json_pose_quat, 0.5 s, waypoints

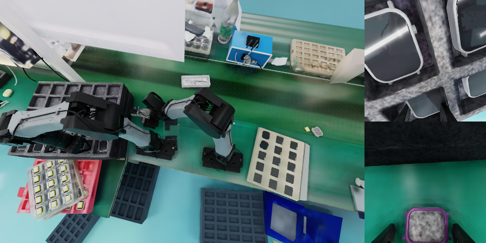R 129 260 18, -6 63 -78, 100 9 -1, 67. L -80 437 153, -3 -20 -98, -15 -97 20, 36. Camera -120 14 765, 34 6 -94, 17 -98 0
{"right": {"position": [0.129, 0.260, 0.018], "rotation": [0.248, -0.638, -0.694, -0.223], "gripper": 0.067}, "left": {"position": [-0.080, 0.437, 0.153], "rotation": [0.101, 0.992, -0.076, -0.008], "gripper": 0.036}}

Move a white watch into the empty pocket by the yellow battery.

{"right": {"position": [0.146, 0.219, 0.072], "rotation": [0.274, -0.663, -0.665, -0.209], "gripper": 0.072}, "left": {"position": [-0.076, 0.431, 0.158], "rotation": [0.099, 0.992, -0.076, -0.007], "gripper": 0.035}}
